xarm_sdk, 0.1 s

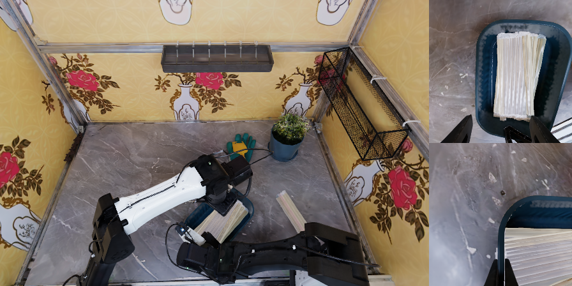R 142 12 57, 55 35 -76, 69 -70 17, 5. L 238 -60 163, 23 -3 -97, -63 -77 -12, 61. Camera -114 -39 882, 64 -2 -77, -3 -100 0
right.set_servo_cartesian([141.6, 11.6, 57.4, 167.0, -39.2, 52.8])
right.set_gripper_position(50)
left.set_servo_cartesian([238.4, -59.7, 162.5, -172.8, -11.3, -40.9])
left.set_gripper_position(569)

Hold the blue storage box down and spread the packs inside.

right.set_servo_cartesian([141.3, 7.3, 54.4, 166.4, -38.0, 53.1])
right.set_gripper_position(2)
left.set_servo_cartesian([247.9, -60.8, 135.3, -172.8, -11.8, -40.5])
left.set_gripper_position(502)
